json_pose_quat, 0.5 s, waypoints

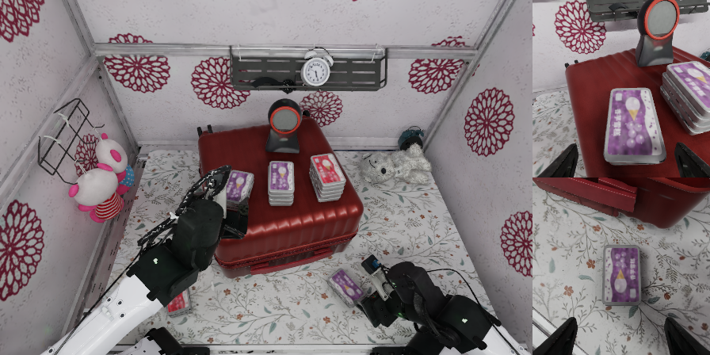R 137 -194 107, 47 35 -81, 60 -80 0, 80. L 283 156 314, 92 -20 -32, -22 -97 -2, 86. Camera -121 77 879, 64 -2 -77, -1 -100 1
{"right": {"position": [0.137, -0.194, 0.107], "rotation": [0.095, -0.904, -0.299, -0.292], "gripper": 0.080}, "left": {"position": [0.283, 0.156, 0.314], "rotation": [0.055, 0.808, -0.097, 0.578], "gripper": 0.086}}

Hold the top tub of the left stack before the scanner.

{"right": {"position": [0.137, -0.195, 0.107]}, "left": {"position": [0.283, 0.149, 0.330], "rotation": [0.072, 0.794, -0.099, 0.596], "gripper": 0.088}}
